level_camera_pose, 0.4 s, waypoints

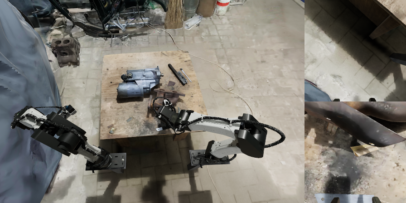R 92 828 343, -13 88 46, 96 0 27, 33. L -432 808 302, 29 91 31, 75 -1 -66, 29. Camera 900, 1 87 49, 100 -1 0
R523707336487588546596500527033 L392702326529591531575499434029

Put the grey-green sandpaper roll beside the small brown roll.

R542707342498585552600499505030 L392702326529591531575499434028
